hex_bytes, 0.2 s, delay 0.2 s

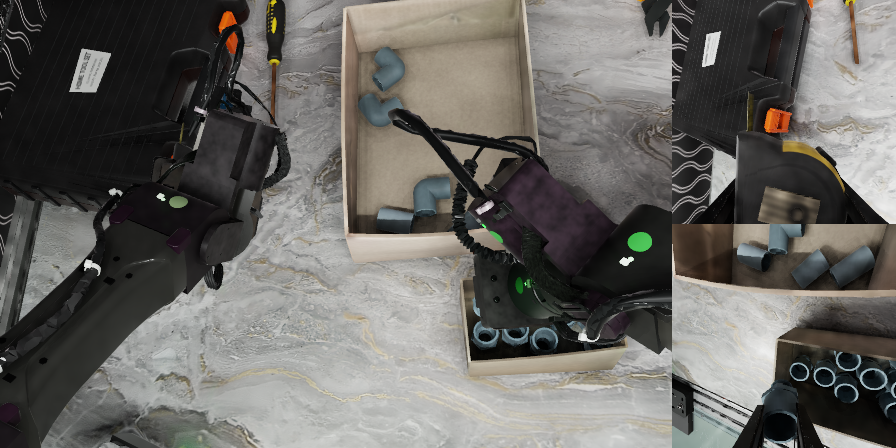R 47 725 203, -34 92 19, 94 32 13, 23. L -264 739 343, -37 74 56, 88 47 -3, 68. Camera 868, -14 92 36, 99 15 0

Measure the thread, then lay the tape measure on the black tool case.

79983189B77F7D67E2DFDA0B7CE9218316A13EB7FD
